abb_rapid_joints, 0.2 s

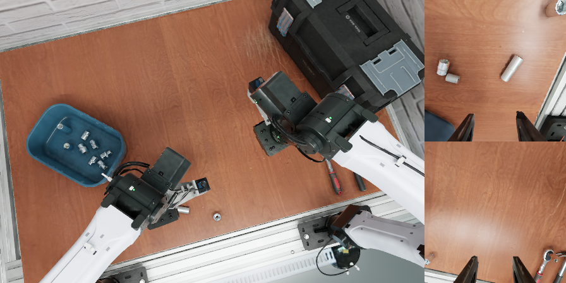R joints 30 83 72 -65 4 14, 265 -167 165, 23 6 -97, 26 -97 1, 40. L joints -48 90 64 -65 0 37, 177 112 96, -2 2 -100, -100 -6 1, 42. Camera 153 -1 768, 20 -6 -98, -25 -97 0
T_ROB_R: MoveAbsJ [29.6,83.1,71.7,-64.9,4.2,13.7], vmax, fine, tool0;
T_ROB_R: g_MoveTo 39.7;
T_ROB_L: MoveAbsJ [-47.9,89.8,63.9,-65.2,-0.3,37.4], vmax, fine, tool0;
T_ROB_L: g_MoveTo 42.2;

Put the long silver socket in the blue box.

T_ROB_R: g_MoveTo 40.9;
T_ROB_L: MoveAbsJ [-55.6,90.9,59.0,-55.4,-0.7,52.8], vmax, fine, tool0;
T_ROB_L: g_MoveTo 43.4;
